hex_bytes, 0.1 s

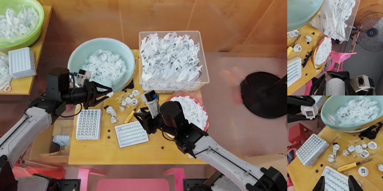R -3 767 265, -71 51 48, 68 34 65, 35. L -122 726 330, 87 39 29, 32 -91 27, 27. Camera 927, 1 92 40, 100 -2 0

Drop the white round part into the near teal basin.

7F483F82D7C876B7E59F18887FB7D785B817882C18
